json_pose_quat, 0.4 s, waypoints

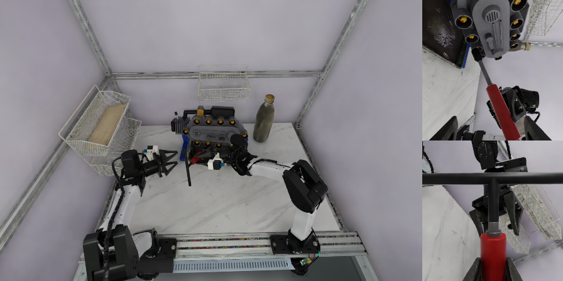R 293 110 258, -14 99 -2, 59 10 80, 24. L 313 210 241, 55 -81 -20, 14 -15 98, 65. Camera -118 58 881, 64 -1 -77, -2 -100 0
{"right": {"position": [0.293, 0.110, 0.258], "rotation": [0.267, -0.180, -0.692, -0.646], "gripper": 0.024}, "left": {"position": [0.313, 0.210, 0.241], "rotation": [0.608, 0.737, 0.238, 0.174], "gripper": 0.065}}

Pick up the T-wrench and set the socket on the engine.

{"right": {"position": [0.278, 0.134, 0.274], "rotation": [0.219, 0.028, -0.672, -0.707], "gripper": 0.000}, "left": {"position": [0.293, 0.200, 0.269], "rotation": [0.650, 0.712, 0.257, 0.066]}}
